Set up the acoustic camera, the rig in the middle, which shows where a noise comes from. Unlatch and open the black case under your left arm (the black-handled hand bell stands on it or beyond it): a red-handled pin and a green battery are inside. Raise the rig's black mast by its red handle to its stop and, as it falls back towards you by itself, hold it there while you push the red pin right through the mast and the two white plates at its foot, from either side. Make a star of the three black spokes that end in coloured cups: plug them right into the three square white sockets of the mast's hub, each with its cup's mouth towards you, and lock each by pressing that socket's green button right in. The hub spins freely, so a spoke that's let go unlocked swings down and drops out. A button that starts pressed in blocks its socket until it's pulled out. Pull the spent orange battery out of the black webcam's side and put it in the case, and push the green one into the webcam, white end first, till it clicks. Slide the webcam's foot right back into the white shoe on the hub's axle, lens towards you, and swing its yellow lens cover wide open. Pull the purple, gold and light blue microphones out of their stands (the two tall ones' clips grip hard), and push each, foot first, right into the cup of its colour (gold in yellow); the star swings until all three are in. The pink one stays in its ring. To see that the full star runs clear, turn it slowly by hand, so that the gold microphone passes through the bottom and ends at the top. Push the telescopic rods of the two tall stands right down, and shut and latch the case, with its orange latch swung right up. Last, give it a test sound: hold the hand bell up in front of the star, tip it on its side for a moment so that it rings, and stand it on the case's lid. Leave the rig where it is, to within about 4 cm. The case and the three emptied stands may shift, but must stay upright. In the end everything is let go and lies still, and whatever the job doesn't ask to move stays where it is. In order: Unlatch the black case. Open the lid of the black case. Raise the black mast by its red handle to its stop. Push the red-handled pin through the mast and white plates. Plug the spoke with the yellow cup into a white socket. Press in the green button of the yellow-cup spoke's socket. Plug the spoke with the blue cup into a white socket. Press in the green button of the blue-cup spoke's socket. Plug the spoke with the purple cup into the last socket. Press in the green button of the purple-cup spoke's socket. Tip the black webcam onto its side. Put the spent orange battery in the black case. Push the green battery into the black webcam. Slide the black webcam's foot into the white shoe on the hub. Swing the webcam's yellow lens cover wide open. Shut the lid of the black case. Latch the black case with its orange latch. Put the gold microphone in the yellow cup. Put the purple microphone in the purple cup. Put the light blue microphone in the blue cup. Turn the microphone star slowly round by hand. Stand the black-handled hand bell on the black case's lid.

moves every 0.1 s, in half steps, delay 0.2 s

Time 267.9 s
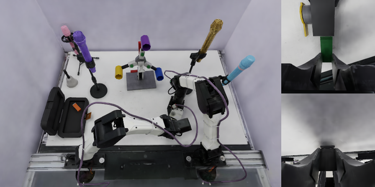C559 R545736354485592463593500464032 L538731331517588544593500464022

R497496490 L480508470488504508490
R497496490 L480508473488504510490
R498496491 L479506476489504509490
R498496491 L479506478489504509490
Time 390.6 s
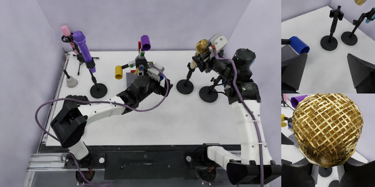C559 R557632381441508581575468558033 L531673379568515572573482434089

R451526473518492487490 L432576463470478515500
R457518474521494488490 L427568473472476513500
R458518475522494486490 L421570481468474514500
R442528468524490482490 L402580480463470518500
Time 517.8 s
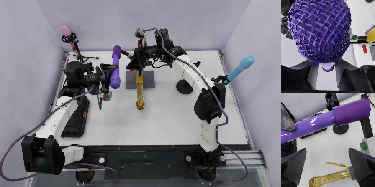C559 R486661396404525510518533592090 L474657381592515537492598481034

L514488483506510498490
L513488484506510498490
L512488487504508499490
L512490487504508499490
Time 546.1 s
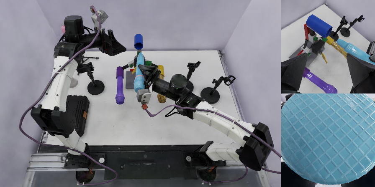C559 R497644370410494544515403519033 L480635398583526549555465424087

R493468519507498505490
R493466511507498505490
R494464505508498506490
R494462505508498506490
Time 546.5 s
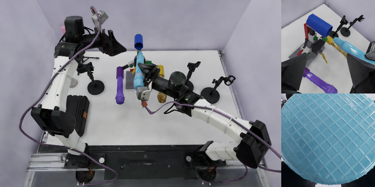C559 R497645373410496544514403519033 L480635398583526548555465424087

R495462504508498506490
R495462504508498506490
R495468504507498505490
R498480504505498503490
R500494503
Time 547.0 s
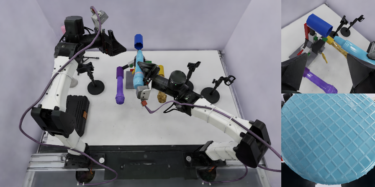C559 R496641373410492543516403517033 L480635398583526549555465424087

R501502504
R501504502
hold
hold
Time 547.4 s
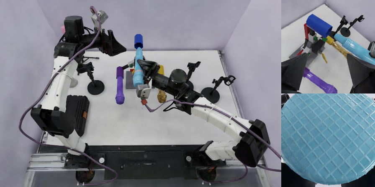C559 R496640374410491543517403516033 L480635398583526549555465424087

hold
R502506512500496500490
R502510524500492500490
R503510534501492502490
R498508535501492502490
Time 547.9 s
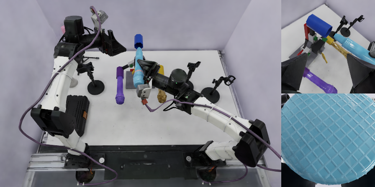C559 R497641375410491542517403516033 L480635398583526549555465424087

R493498516501492502490
R493490511503494503490
R495490510501494504490
R497494515
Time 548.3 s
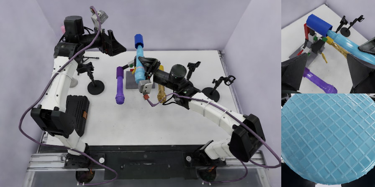C559 R497643380409492540515403516033 L480635398583526549555465424087

R498498513
R496500511
R495498510
R496496514
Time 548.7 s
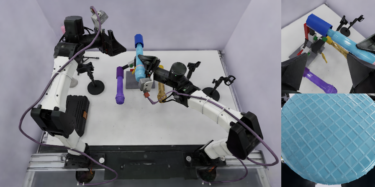C559 R497643383408491539516402515033 L480635398583526549555465424087

R499500517
R499500511
R500498506
R497496500
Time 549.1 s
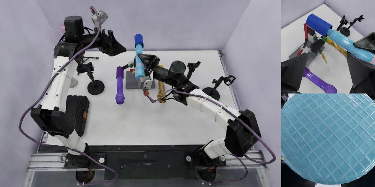C559 R497643385408491539516402515033 L480635398583526549555465424087

R499496498
hold
hold
hold
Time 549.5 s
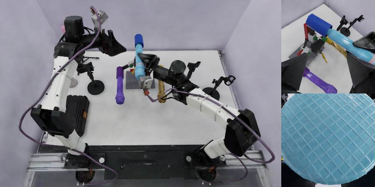C559 R497643385408490538516402515033 L480635398583526549555465424087

R501500504
R503500510
R503502516
R503504519
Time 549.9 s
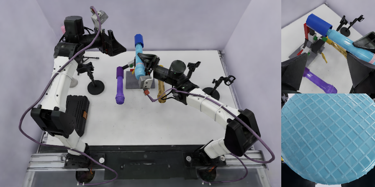C559 R497643385408490538517403516033 L480635398583526549555465424087

R500506518
R497504515
R499504511
R500502506
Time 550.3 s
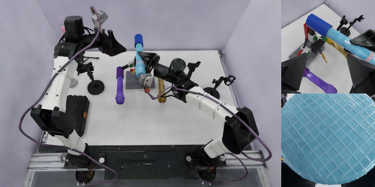C559 R497643388408490538517403516033 L480635398583526549555465424087

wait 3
R499502511
R500504521
R500504521
R500508521
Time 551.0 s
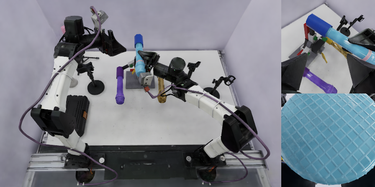C559 R496643390408490538517403516033 L480635398583526549555465424087

R499506517
R499502517
R500502513
R500504513
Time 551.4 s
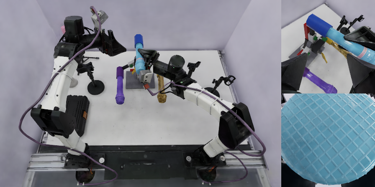C559 R497644393408490538517403516033 L480635398583526549555465424087

R499504514
R499504517
R500504516
R499504508
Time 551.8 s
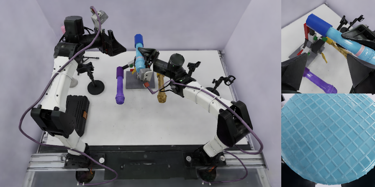C559 R496644396408490538517403516033 L480635398583526549555465424087

R500506506
R501506504
R502506506
R502506506
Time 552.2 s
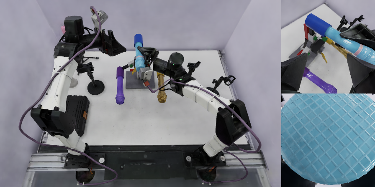C559 R496644396408490537517403516033 L480635398583526549555465424087

R502506506
R502506506
R501506504
R503504503
R503504503
R503504503
R503504503
R503504503
R503506503
R503504503
R517508501500500497490 L475502498
R533512501502498496490 L452502496
R546514498503498495490 L431502493
R552520493505496493490 L419502487
R552526485504494492490 L421500481
